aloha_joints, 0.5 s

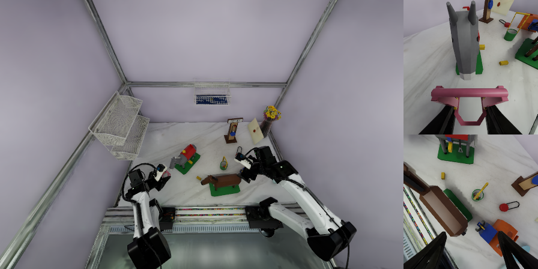R joints 22 52 52 -58 -14 -32, 197 -180 191, 38 41 -83, 83 -55 11, 85. L joints 31 39 19 -41 52 58, 197 267 109, 65 -53 -55, -65 -76 -3, 45. Camera -125 63 892, 63 -2 -77, -1 -100 1
[0.541, 0.687, 0.335, -0.721, 0.903, 1.006, 0.47, 0.384, 0.908, 0.902, -1.006, -0.247, -0.567, 0.89]

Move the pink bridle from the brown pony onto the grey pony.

[0.470, 0.677, 0.314, -0.611, 0.851, 0.858, 0.00, 0.384, 0.908, 0.902, -1.006, -0.247, -0.567, 0.90]
